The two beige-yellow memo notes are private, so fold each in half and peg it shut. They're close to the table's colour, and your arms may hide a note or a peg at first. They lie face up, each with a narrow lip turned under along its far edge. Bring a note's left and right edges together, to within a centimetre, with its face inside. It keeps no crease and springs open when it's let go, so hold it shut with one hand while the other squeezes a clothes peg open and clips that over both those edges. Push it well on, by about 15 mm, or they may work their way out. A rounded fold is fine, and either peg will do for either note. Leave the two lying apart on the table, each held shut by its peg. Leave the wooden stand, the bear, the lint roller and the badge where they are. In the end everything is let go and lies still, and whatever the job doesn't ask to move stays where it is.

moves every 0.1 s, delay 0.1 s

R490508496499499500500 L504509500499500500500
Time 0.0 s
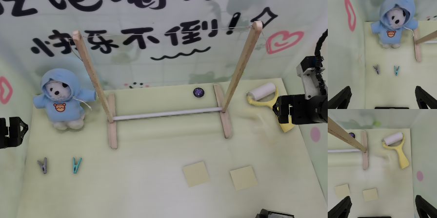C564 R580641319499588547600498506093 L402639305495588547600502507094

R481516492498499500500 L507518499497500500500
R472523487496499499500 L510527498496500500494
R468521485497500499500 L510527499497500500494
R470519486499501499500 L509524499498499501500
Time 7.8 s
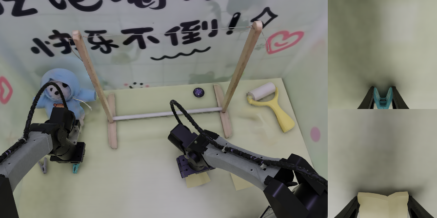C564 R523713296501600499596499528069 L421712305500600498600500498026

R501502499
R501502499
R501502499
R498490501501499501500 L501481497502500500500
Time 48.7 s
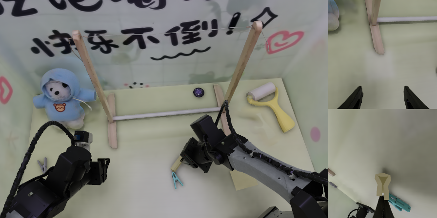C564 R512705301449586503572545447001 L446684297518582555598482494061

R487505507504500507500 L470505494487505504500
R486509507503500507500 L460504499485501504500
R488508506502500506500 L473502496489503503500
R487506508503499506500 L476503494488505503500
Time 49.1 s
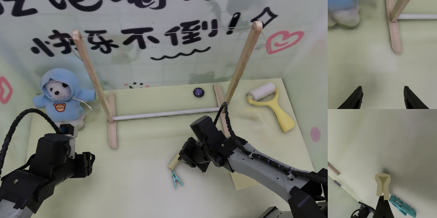C564 R510706302445583506569550448001 L434685299513588546599484501061

R487505508504499507500 L472503493487504503500
R486505509505499508500 L461503497485501504500
R488505506503499507500 L473502494489502503500
R487504507504499507500 L475503492488503502500
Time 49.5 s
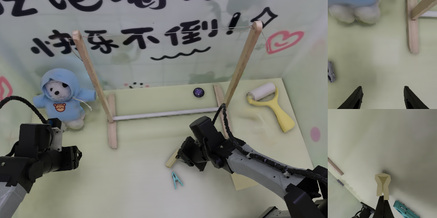C564 R508707304441581509567554450001 L424687302510593536599487507061

R487504508505499508500 L472504492486502502500
R486505507505499508500 L464504495484500503500
R487505509505500509500 L462506495482499503506
R487505511506500509500 L462507492481499504506
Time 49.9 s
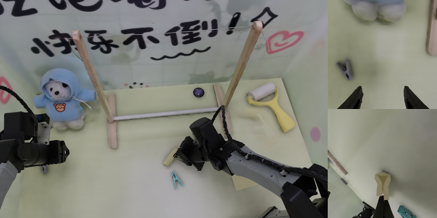C564 R505707306437577512564560452001 L413688303507597524599490512062

R489505510506500508500 L468506490483500504500
R490505509506500508500 L469509488483500504500
R491505508506500507500 L471509487483499503500
R492506507505500506500 L473509487484499503500
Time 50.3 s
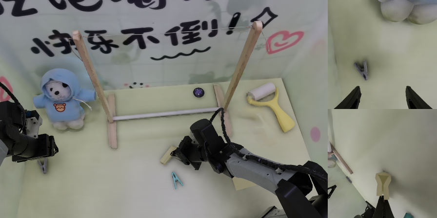C564 R503708307432572516560566455001 L402692305504599510598494518066

R494508506504500505500 L479511487488500502500
R495510505503500503500 L486511486492502502500
R497511503 L490510488494503501500
R498512502 L493510488495503501500
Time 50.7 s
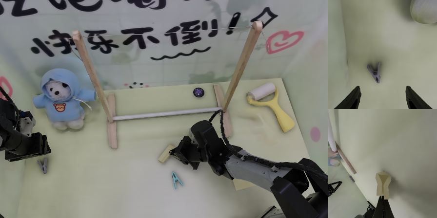C564 R502708309429568519556570457001 L394695305502600503598498521066

R499512501 L497509488495503500500
R499510501 L499509487495503500500
R500508500501500500500 L501510486495503500500
R500507500 L502512486494502500500
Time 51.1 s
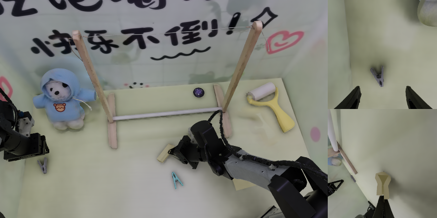C564 R501708309428567519556572458001 L393697306501600503598498520066

R500506501502500501499 L502514486494502499500
R499504502 L502513487494502499500
R499504502 L502510487495502499500
R499504502 L502506486495502500500
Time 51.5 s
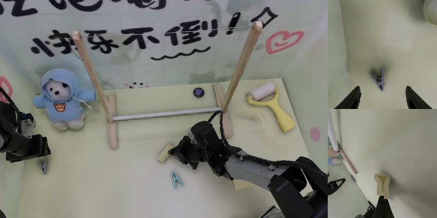C564 R501708309428567520555572458001 L393700306501600503598498520066

R499504502 L502504486495501500500
R499504502 L502503486495501499500
R499504502 L503503486495501499500
R499503502 L503503486495502499500
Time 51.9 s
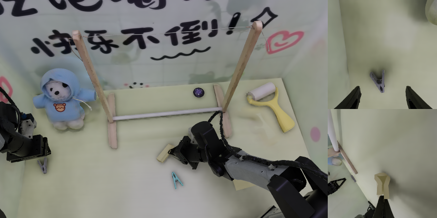C564 R501708309428566520555573459001 L392701306501600503598499520066

R500503501 L503502487495502499500
R500503500 L501500491497501500500
R501502499 L501499494
R501502499 L501499496
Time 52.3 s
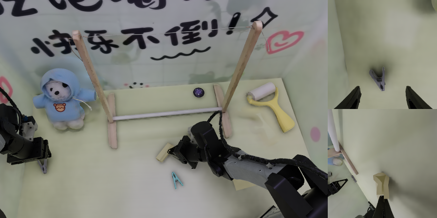C564 R501709310427565521554573459001 L393702303501600500598499519066

R501502499 L500498498
R501502499 L500498500
R501502499 L500497501
R501501499 L500497501
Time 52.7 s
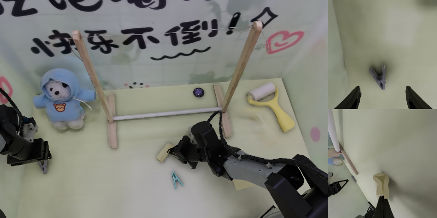C564 R501709310427565521554573459001 L393702302502600498598499518066

R501501499 L500498501
R501501498
R501501498
hold
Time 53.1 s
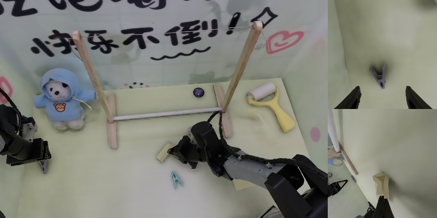C564 R501709310427566521555573459001 L393702302501600499598499518066

hold
hold
hold
hold
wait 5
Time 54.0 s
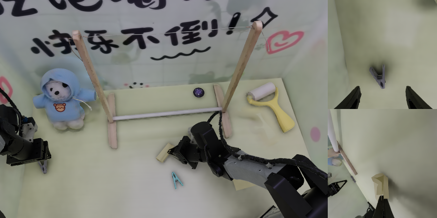C564 R501709310428566521555573459001 L393702302501600499598499518066

hold
hold
hold
hold
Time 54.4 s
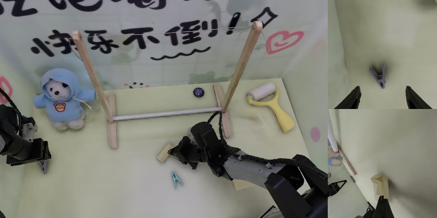C564 R501709309428566520555573459001 L393702302501600499598499518066

hold
R499498501
R499498501
R499498502
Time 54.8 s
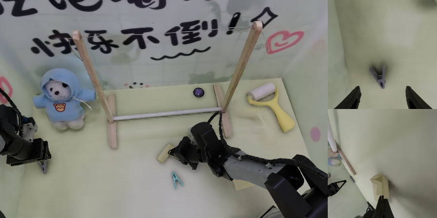C564 R501710309428567520555572459001 L393702302501600499598499518066

R499498502
R499498502
R499498502
R499498502
R499498502
R497488505501499499500 L499506503
R495478508500498498500 L499511505
R497482506496497492500 L499517507499499500500
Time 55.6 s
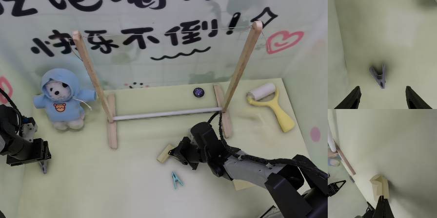C564 R501709309429568519556571458001 L393702302501600499598499518066

R499490504492496488500 L498521509
R504496500490495485500 L498524507
R507501496488495484500 L498524504
R510505494487494483500 L499520503
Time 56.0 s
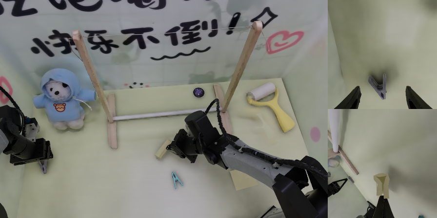C564 R500704312434574513563564456001 L392707304501600499598499519066

R511505494487494482500 L499516503
R514504497487495482500 L499511503
R518503500487496483500 L499508503
R519504499487496483500 L499506502
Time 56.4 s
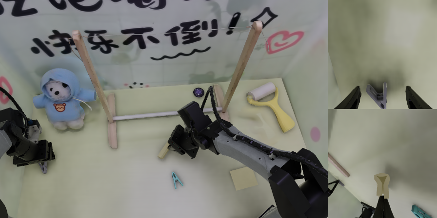C564 R501703312446584502574548454001 L392710304501600499598499519066

R519504497486496483500 L499506501
R519504497486496482500 L500506500
R519503497486495483500 L500506500
R521503497486495483499 L500504500
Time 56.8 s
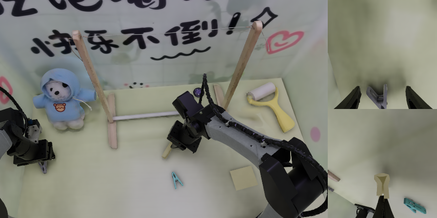C564 R504703312459591490582532452001 L392711304501600499598499519066

R523504496486495482500 L500502500
R524504495487496483500
R523504495487496484500
R518506493490497488500
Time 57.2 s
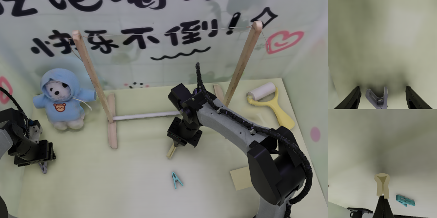C564 R508703313472594479587516454001 L392712304501600498598499520066

R513508492492498491500
R509509491494498494500
R506510492496498496500
R505509494496499497500
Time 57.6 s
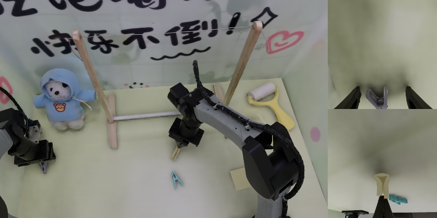C564 R510704312479594475589508455001 L392712304501600498598499520066

R505511495496499497500
R504512496497499497500
R504512496497499497500
R504511497497500497500
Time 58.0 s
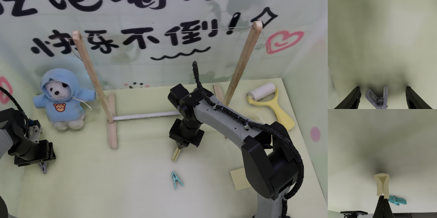C564 R511705312480594474589507455001 L392712304501600498598499520066

R503509497497500498500
R503508497497500498500
R503507497497500498500
R503507497497500498500
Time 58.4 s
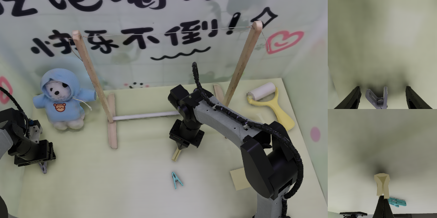C564 R511706312480594474589507455001 L392712304501600498598499520066

R502506497497500498500
R502504498
R502501499
R501501499
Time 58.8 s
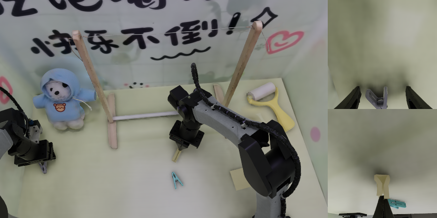C564 R511707311481594472589505455001 L392712304501600498598499520066

R501501499
R501501499
R501501499
R501501499
hold
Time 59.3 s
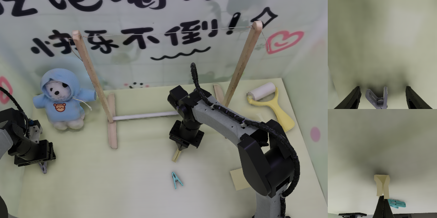C564 R511707311481594472589505456001 L392712304501600498598499520066

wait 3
L500500500500499500484
L500500500500499500484
L500500500500499500491
hold
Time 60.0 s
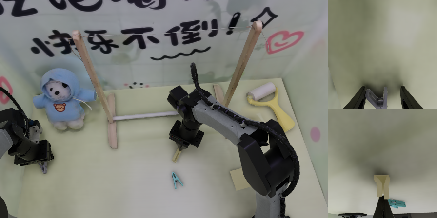C564 R511707311481594472589504456001 L392712304501600498598499520051

hold
hold
L500500500500500500492
L500500500500500500492
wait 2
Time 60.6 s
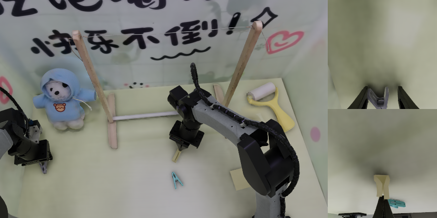C564 R511707311481594471589504456001 L392712304501600498598499521044

hold
hold
L500500500500500500493
L500500500500500500493
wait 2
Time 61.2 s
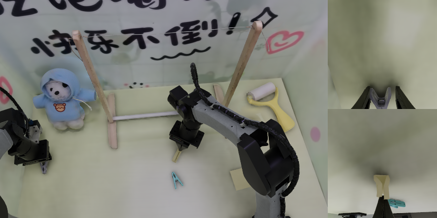C564 R511707311481594471589504455001 L392712304501600498598499521037

hold
hold
L500500500500500500493
L500500500500500500493
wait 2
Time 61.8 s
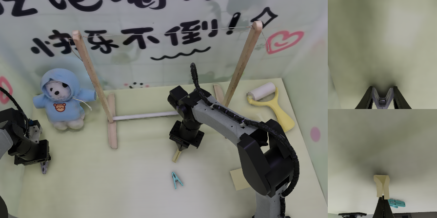C564 R511707311482594471589504455001 L392712304501600498598499521031

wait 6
L500500501500502500500
L500501500500503500500
L500501500500503500494
L499501500500503500494
hold
hold
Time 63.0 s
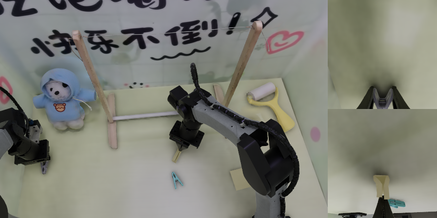C564 R511708311482594471589504455001 L392712304501600498598499520028

hold
hold
hold
hold
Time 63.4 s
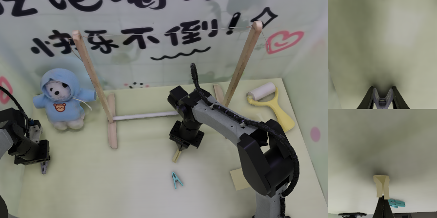C564 R511708311482594471589504455001 L392712304501600498598499519028

hold
hold
L503488494501500500500
L505476489
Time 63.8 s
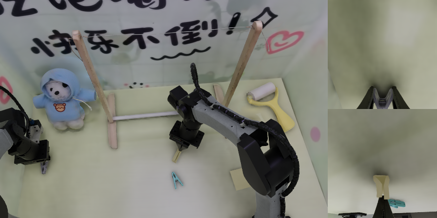C564 R511708311481594471589504455001 L392712305501600498598499518028

L507471488
L508468487
L507477490
L505485493
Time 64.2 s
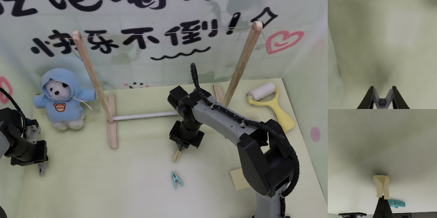C564 R511708311481594471589504455001 L393706302501600500598499518028

L504490495
L503491497
L502491499
L502491499
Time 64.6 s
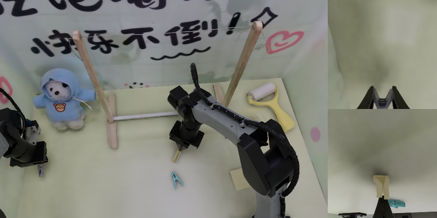C564 R511708311481594471589504455001 L394705301501600498598499517028

L502492500
L501494501
L501497501
L500500500
